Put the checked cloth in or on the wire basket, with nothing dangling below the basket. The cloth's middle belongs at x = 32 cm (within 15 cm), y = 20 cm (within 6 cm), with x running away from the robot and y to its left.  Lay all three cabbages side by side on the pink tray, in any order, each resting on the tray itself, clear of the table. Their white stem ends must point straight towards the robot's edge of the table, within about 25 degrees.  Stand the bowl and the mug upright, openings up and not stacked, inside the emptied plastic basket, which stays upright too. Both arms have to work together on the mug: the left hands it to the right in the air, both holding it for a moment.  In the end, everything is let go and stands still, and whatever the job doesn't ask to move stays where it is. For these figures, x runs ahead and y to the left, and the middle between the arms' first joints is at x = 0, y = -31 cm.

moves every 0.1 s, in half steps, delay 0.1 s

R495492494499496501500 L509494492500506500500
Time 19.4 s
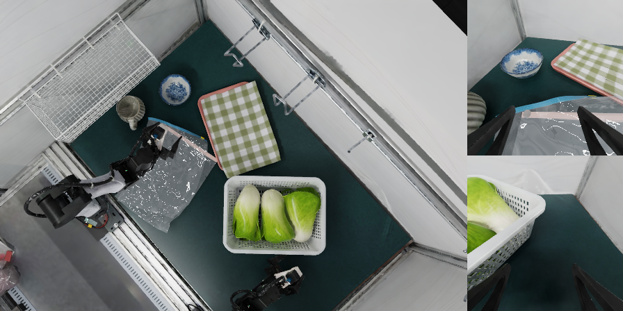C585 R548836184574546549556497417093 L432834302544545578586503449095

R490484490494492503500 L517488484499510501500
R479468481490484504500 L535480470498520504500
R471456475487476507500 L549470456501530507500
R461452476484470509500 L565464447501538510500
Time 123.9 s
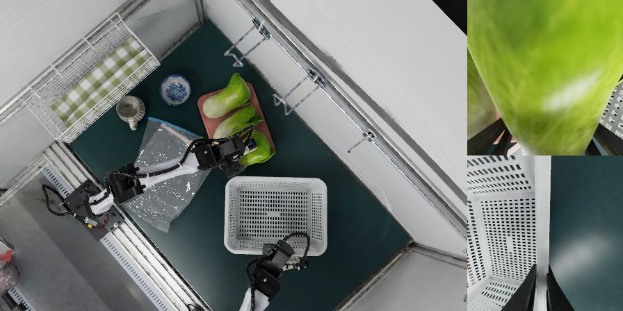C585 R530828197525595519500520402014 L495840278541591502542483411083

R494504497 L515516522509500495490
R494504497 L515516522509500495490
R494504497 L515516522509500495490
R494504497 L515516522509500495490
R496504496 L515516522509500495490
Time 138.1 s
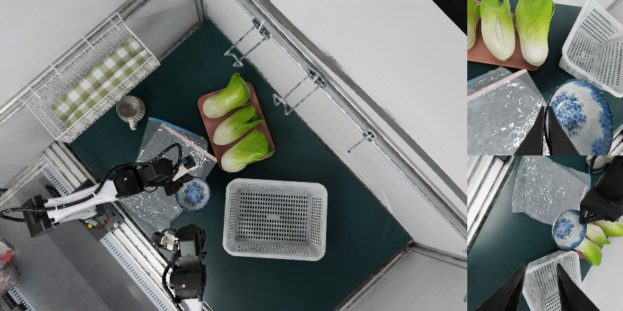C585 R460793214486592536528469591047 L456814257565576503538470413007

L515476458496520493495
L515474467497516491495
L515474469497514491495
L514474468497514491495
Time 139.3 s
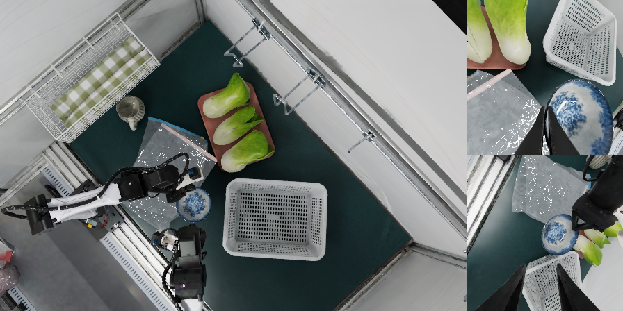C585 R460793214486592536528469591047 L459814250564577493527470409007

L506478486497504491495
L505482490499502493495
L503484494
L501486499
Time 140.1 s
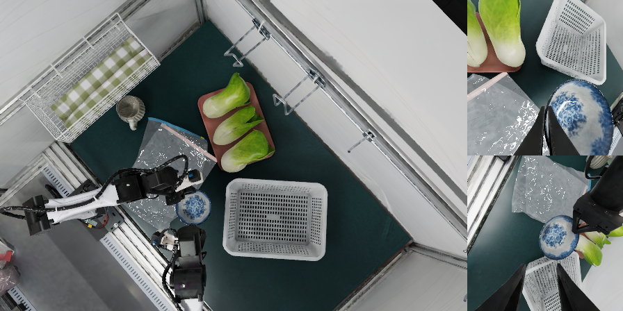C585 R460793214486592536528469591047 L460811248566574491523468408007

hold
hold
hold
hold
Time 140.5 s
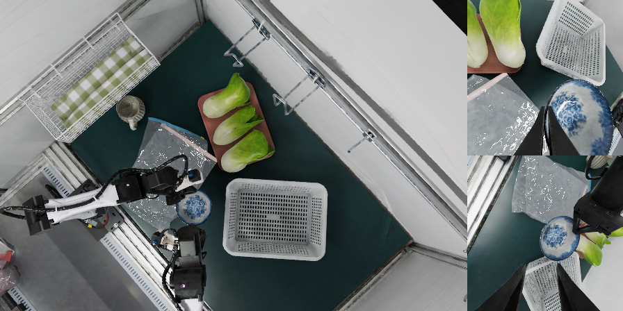C585 R460793214486592536528469591047 L460811248567574491523468408007

hold
R494516505
R487532510501500501500
R482550519
R481550526507500502500
R485534531510502502500
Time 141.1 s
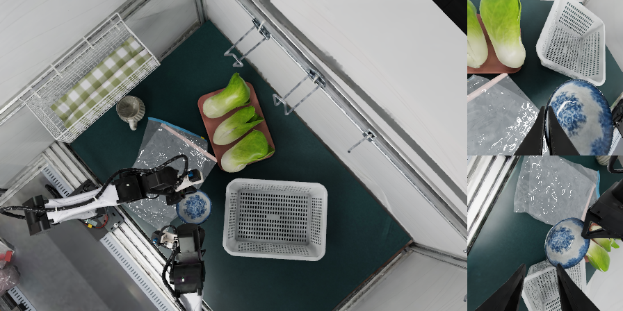C585 R458800214486593533526472592047 L460811248567574491523468408007

R489526532510504502500
R492520532510504502500
R495524530507504502500
R495526524
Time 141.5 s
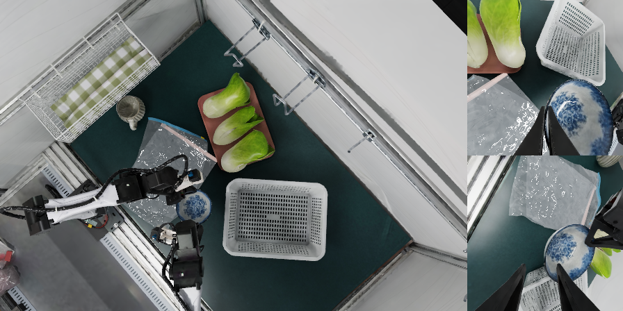C585 R456805217485592535526469592047 L460811248567574491523468408007

R497518520
R495516518
R495516515
R495522515
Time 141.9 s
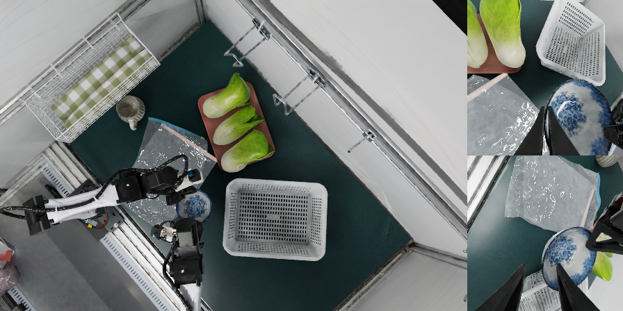C585 R456807218485592537526468591047 L460811248567574491523468408007

R497524514
R497524517
R497516514
R498510510
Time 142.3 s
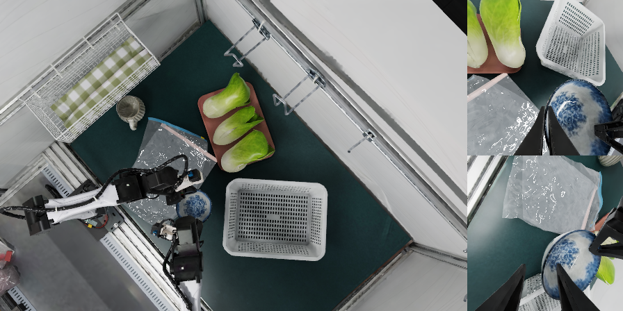C585 R455810219485592536526468591047 L460811248567574491523468408007

R500508508
R500506506
R500506506500504500470
R500506506500504500470
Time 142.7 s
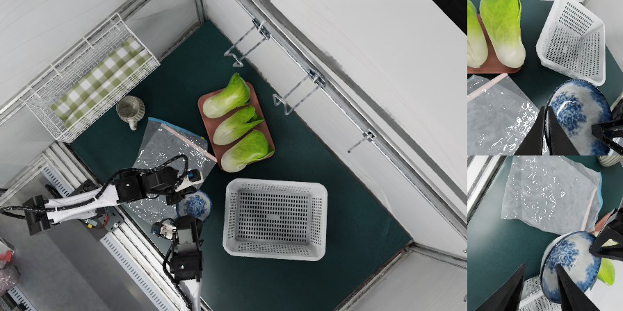C585 R455811220484592537526468591040 L460811248567574491523468408007

R500506506499504499484
R501506504
R503502503
R503498503
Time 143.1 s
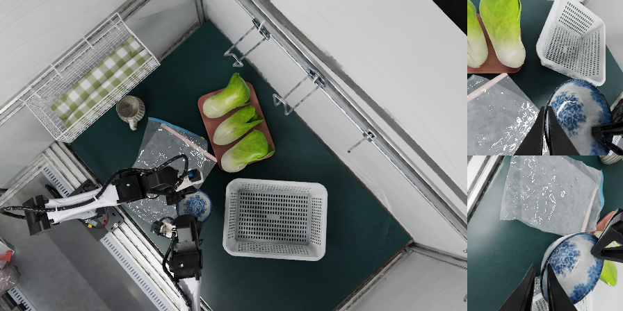C585 R455812220485592536527469591018 L460811248567574491523468408007

R501494501503500500483
R501494501503500500483
R500496497500500500494
R503494503501502501495
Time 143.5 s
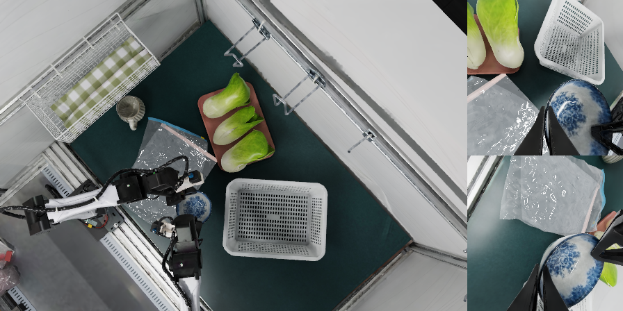C585 R455812220486592536526469591006 L460811247567574490522468408007

R503494503501502501495
R501494501
R501494501
R501494501
R501494501
R499494501
R499494501
R499494501
R499494501
R499494501
R499494501
R499494501
R499496501
R500496503
R500496503 L500500500500500500534
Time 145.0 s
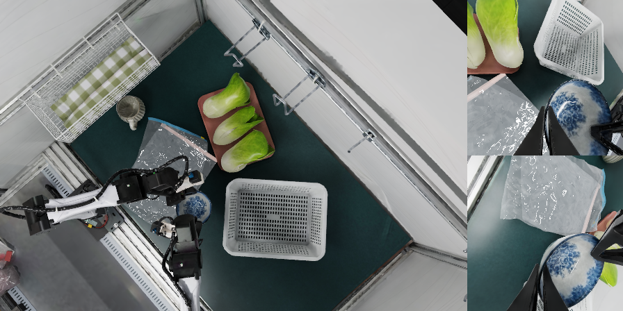C585 R455812220486592536526469591006 L460811247567574490522468408007

R500496503 L501500501500500500534
R500496503 L500500500501502501525
L499502499504506502500
R499498501503494497495 L486488500504506502500
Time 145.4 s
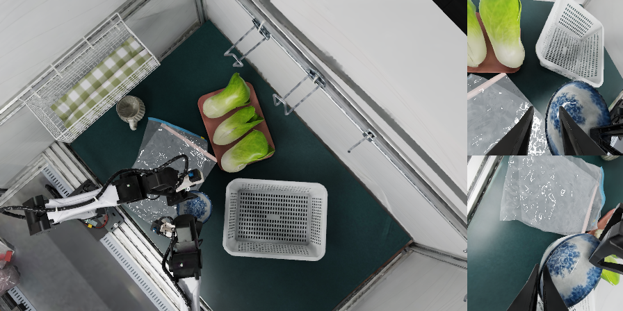C585 R455812220486592536530470591006 L461811247567573491525466409039

R499498501503494497495 L473476503504506502500
L456456506
L446434504503506497500
R516494496504504499495 L448438503504500496500
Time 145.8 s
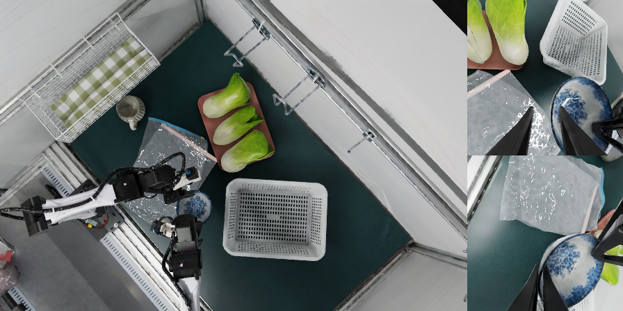C585 R455812220486592536528469591006 L457809249566575492527467409039

R530488494504512499495 L450460503503496500500
R556478489509522497495 L455488507504486504500
R577472483510530496495 L456504517505478509500
R578476481509532495495 L461510520507474507500
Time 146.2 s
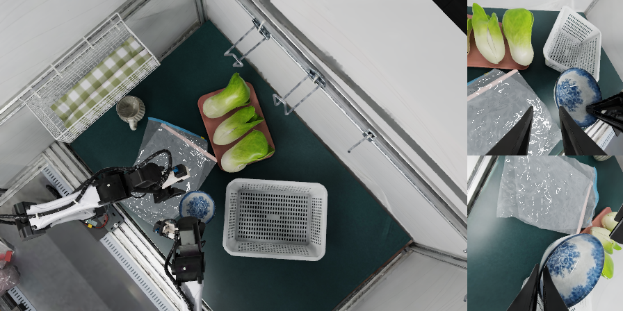C585 R459809220487591540532466588006 L451801251568573497530469410039

R581478487507534496495 L460520524505472509500
R585486491506534495495 L461524526507468507500
R592490493504538496495 L461522529507466507500
R570498492504530496495 L471514522506476503500
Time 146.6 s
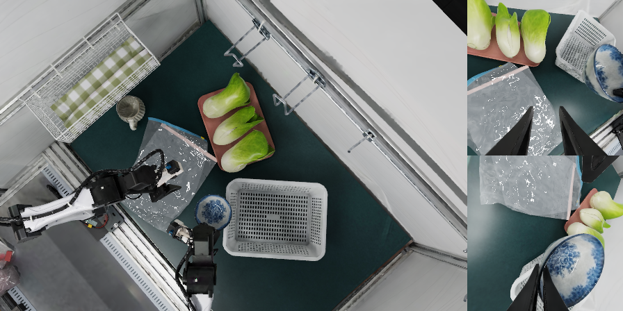C585 R471803219495588546544460581006 L446803255566575509544472414039

R569504495503530497495 L472510523507474502500
R575510498501532499495 L469514526507474502500
R586514501501536501495 L465518530508468503500
R599520503501540501495 L462518533510468505500
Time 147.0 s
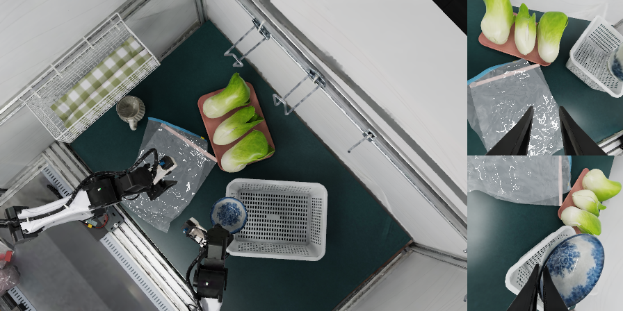C585 R482802218502588548555459573006 L442805259563575520556475421039

R597530507500540503495 L462518533510466505500
R593538509498538504495 L461518534510466505500
R566540509497530503495 L469514526508474503500
R568544511497530503495 L468514527510474505510
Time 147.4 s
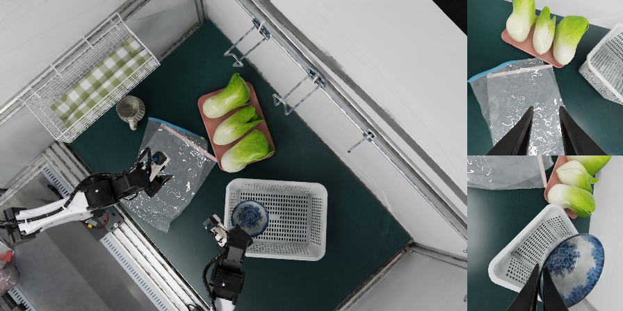C585 R497802218509587549568458561006 L436808263557576532568479430039

R573544511499532501495 L467516529510474505510
R587550511500534503495 L461520531511470506506
R576548508499530501495 L467516526508476506500
R573550508499532501495 L465514530508474506500
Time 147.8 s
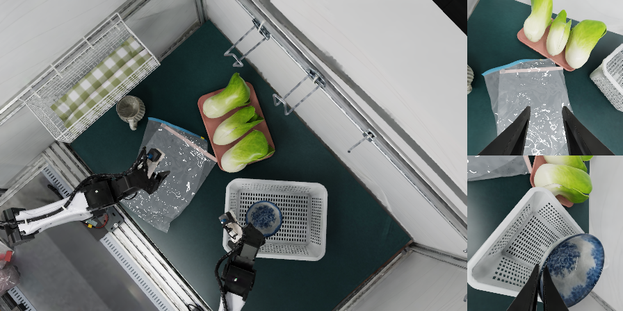C585 R508806219514586548576459551006 L432810267551576542577482439048

R575552509499534501495 L462516533508470506500
R582556511500538503495 L454522535510466507500
R592562510500544503495 L446526539511462509500
R596562509501548501495 L443526545511458509500
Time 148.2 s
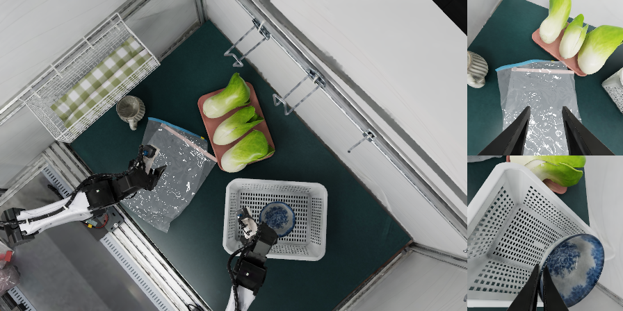C585 R518811220520587546583460540006 L428813271542575550585486449049

R576548511503540500495 L449518539513462507500
R565548510503536500495 L446520542513460507500
R558550512503534500495 L441526545512454510500
R545562510497526503495 L431534549512448513500
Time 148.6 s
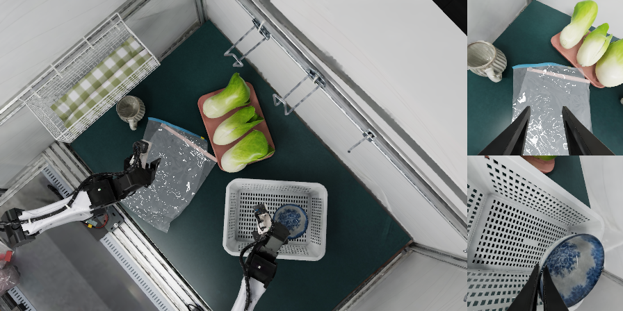C585 R528818221526587542589462525006 L421815276531574560593489466049

R532576505490520504495 L425536549514446515500
R521580502487514504495 L425532546515448513500
R514572500487510504495 L429526542514452512500
R514560500489508502495 L441520534512460510500
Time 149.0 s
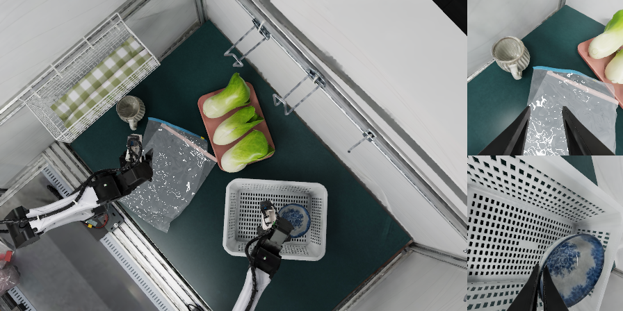C585 R531828222525590537592466521006 L412820283511572569599495490049

R511550500490508501495 L448518527511466512500
R513544499492508500495 L453516520510472510500
R511538500493508498495 L456516517508476512500
R511532500494508500495 L460514513507480510500
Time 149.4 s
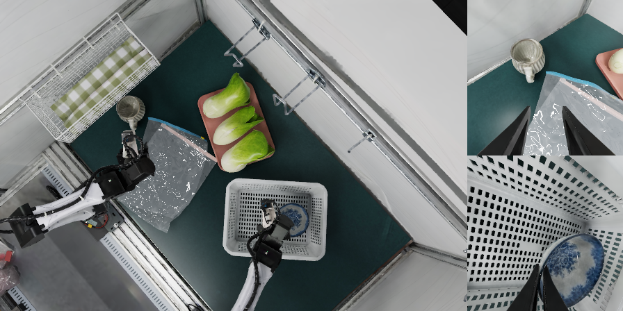C585 R531834221523592533592469522006 L407823287498569572600497506049

R511532500494508500495 L463512510505482511500
R511528498494508500495 L470510506504488510500
R510524499494506500495 L469510505502488511500
R510520499496506498495 L467512506502488511500
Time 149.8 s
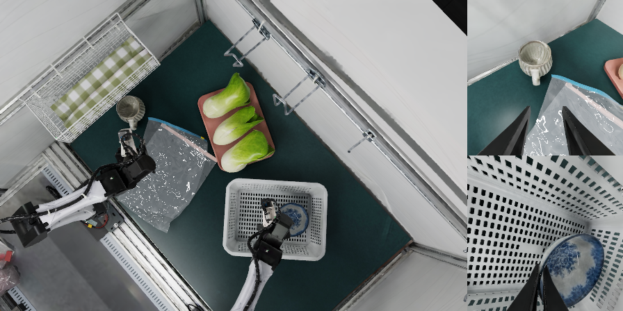C585 R532836222523592532593469522006 L404823289492568573599496514049

R510520499496506498495 L464514506504486513500
R510520496496506498495 L470512503502490511500
R510520496496506498495 L475510499501494513500
R507518496496506498495 L479508498501496513500
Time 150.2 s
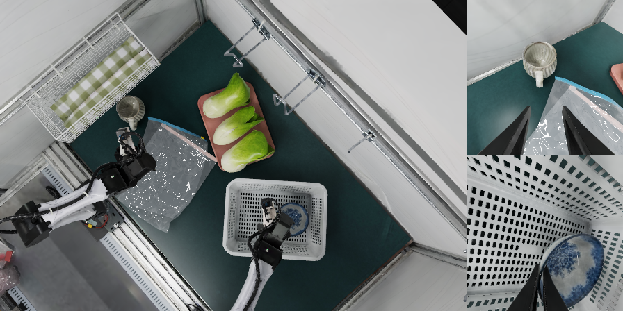C585 R532836222523592531593469521006 L403824290489567574598497518049

R507512496496506498495 L479508498501496513500
R506504497 L480508497500498511500
L480506497500498511500
L483506497500498508500
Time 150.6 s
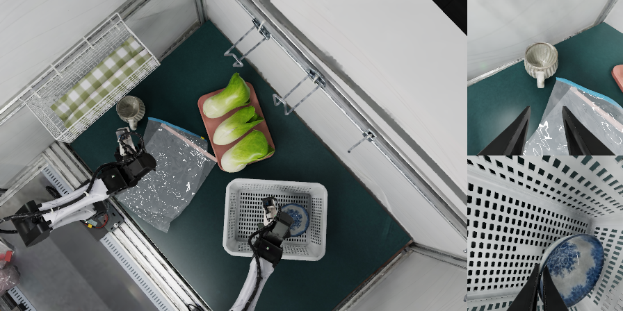C585 R533838221525592529593469520006 L402825290487566574598498519049

L486504497500498508500
L489502497498500507500
L494502497
hold
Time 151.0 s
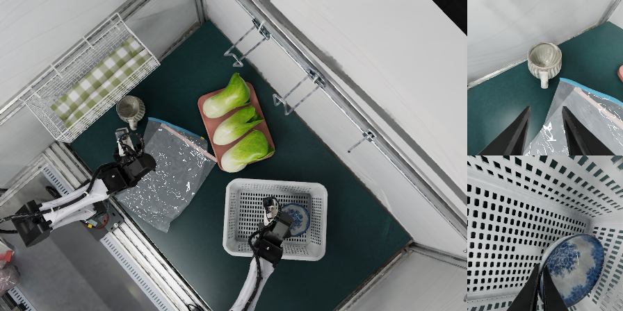C585 R533838222525592529593469519006 L400825290484566574598501520049

hold
hold
hold
hold
R499502499500500500528 L497508514
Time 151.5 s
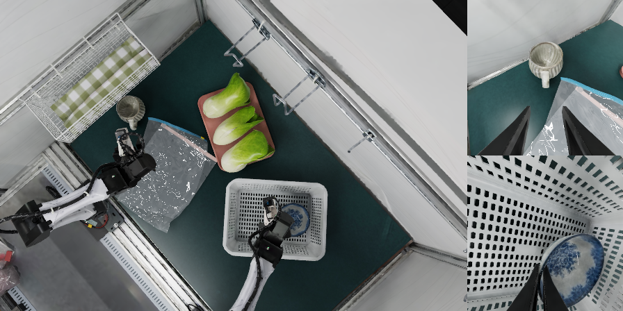C585 R533838222525592529593469519006 L400825290484566574598502520049

R500502500500500500528 L493518528
R499502501500500500521 L490534548
R497504500 L497542558
R496506498 L508544561500506492500
